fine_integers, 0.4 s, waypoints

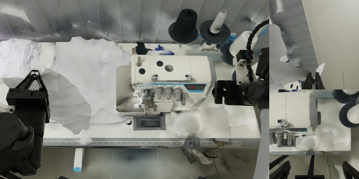R 275 -278 309, 46 0 -89, -2 -100 -1, 93. L 228 228 476, 98 14 -12, 15 -22 96, 9. Camera -7 22 879, 45 -2 -89, 0 -100 2
27508,-27791,30926,-30492,343,-7353,9320,22798,22769,47589,14231,12834,14132,871

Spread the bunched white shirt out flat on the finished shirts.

27506,-27786,30928,-30489,345,-7354,9320,25952,23099,43413,14315,13385,14204,0
